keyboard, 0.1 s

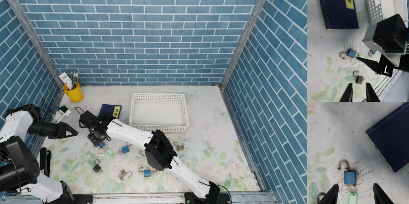R -271 790 425, -33 90 30, 66 -1 75, 58. L -367 705 393, 65 73 23, 76 -61 -22, 21. Camera 868, 1 77 64, 100 -1 0

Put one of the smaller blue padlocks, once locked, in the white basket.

R> r1 x1
